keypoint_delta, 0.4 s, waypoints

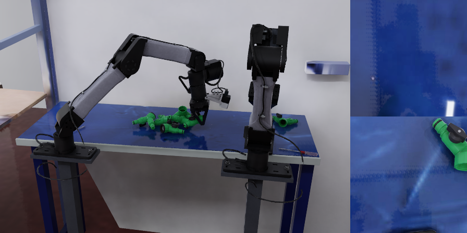R 321 495 1276, 14 84 53, 96 3 -29, 53. L 104 564 1296, 17 99 -4, -15 -2 -99, 34. Camera 610, 0 39 92, 100 0 0

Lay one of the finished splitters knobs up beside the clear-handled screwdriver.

R417483508465513468479515492 L413397519523498552504495486
